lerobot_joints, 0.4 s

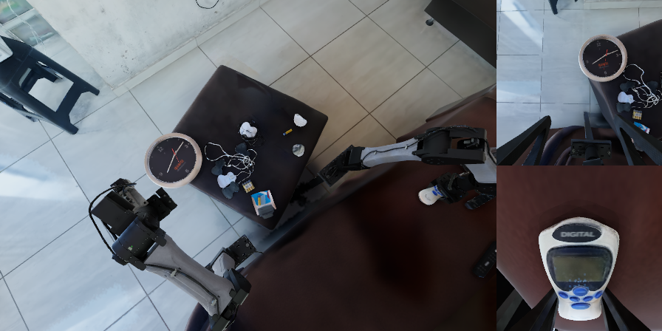R joints -146 114 82 -53 4 -47, -326 -519 32, -10 1 -100, -98 16 10, 55. L joints 13 78 98 -84 6 10, 278 360 297, 44 2 -90, 2 -100 -1, 92. Camera 61 166 963, 20 -16 -97, -63 -78 0
{"right_j1.pos": -146.2, "right_j2.pos": 114.4, "right_j3.pos": 81.8, "right_j4.pos": -52.5, "right_j5.pos": 4.1, "right_j6.pos": -47.0, "right_grip.pos": 60, "left_j1.pos": 13.1, "left_j2.pos": 77.6, "left_j3.pos": 97.8, "left_j4.pos": -83.7, "left_j5.pos": 5.7, "left_j6.pos": 10.5, "left_grip.pos": 100}

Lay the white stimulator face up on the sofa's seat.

{"right_j1.pos": -146.2, "right_j2.pos": 114.5, "right_j3.pos": 82.3, "right_j4.pos": -52.3, "right_j5.pos": 4.7, "right_j6.pos": -46.8, "right_grip.pos": 48, "left_j1.pos": 13.1, "left_j2.pos": 77.6, "left_j3.pos": 97.8, "left_j4.pos": -83.7, "left_j5.pos": 5.7, "left_j6.pos": 10.5, "left_grip.pos": 100}
